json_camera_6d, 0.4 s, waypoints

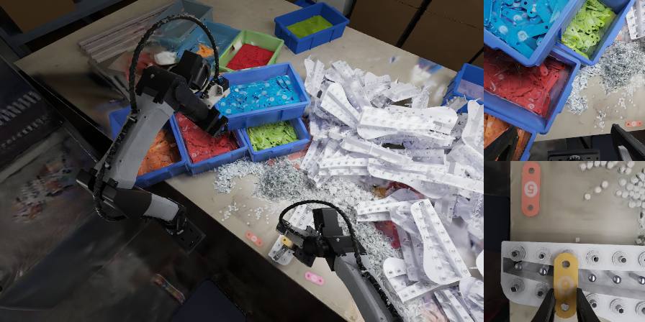R 171 276 736, -34 30 89, 55 -71 45, 23. L -88 -117 680, 30 16 94, 75 56 -34, 93. Camera 823, 0 -50 -87
{"right": {"position": [0.171, 0.276, 0.736], "rotation": [-0.766, -0.639, -0.073, 0.548, -0.708, 0.445], "gripper": 0.023}, "left": {"position": [-0.088, -0.117, 0.680], "rotation": [0.581, -0.812, -0.051, 0.754, 0.561, -0.340], "gripper": 0.093}}

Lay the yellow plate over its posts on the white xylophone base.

{"right": {"position": [0.169, 0.268, 0.734], "rotation": [-0.762, -0.640, -0.100, 0.548, -0.719, 0.427], "gripper": 0.018}, "left": {"position": [-0.088, -0.117, 0.680], "rotation": [0.581, -0.812, -0.051, 0.754, 0.561, -0.340], "gripper": 0.093}}
